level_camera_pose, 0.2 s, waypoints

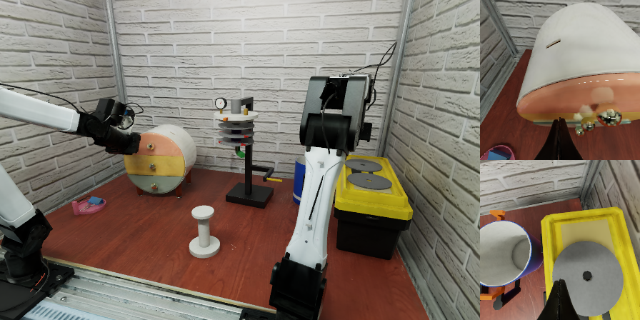R 348 229 785, 27 81 53, 89 0 -45, 0. L -369 258 874, 10 51 86, 99 0 -12, 0. Camera 462, 0 32 95, 100 0 0
R587557446527581553589500455000 L408565469510551586599500488000

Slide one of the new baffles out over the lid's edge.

R589557445527581552589500455000 L408565468511550586599500488000
